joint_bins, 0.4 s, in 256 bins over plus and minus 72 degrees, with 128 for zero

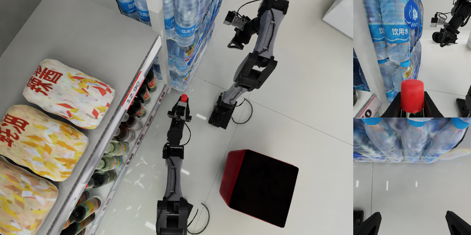R joints -84 93 95 -86 -26 -84, 112 -600 220, 46 -3 -89, 2 -100 5, 92. L joints -66 107 62 45 12 -1, 193 -208 234, 20 -98 0, -98 -20 0, 27. Camera 128 4 957, 8 -17 -98, -90 -43 0

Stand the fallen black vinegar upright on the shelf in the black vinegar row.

128 128 128 128 128 128 255 125 93 108 131 98 133 0
